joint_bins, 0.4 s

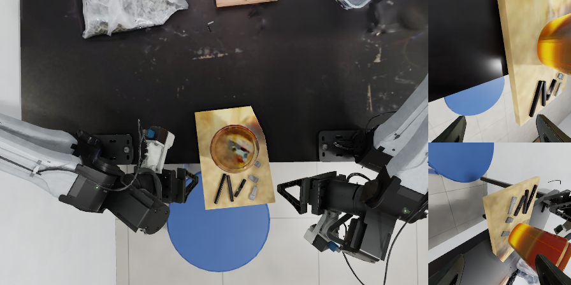R joints 156 48 22 -49 45 -31, -81 -144 71, 11 72 -68, -6 69 72, 79. L joints -121 56 24 -32 -19 -112, -64 97 46, 6 -52 -85, -8 -85 52, 78. Camera 6 -18 874, 1 5 -100, -2 -100 -5

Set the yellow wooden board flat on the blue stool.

117 148 102 189 125 102 216 128 134 98 200 124 120 216
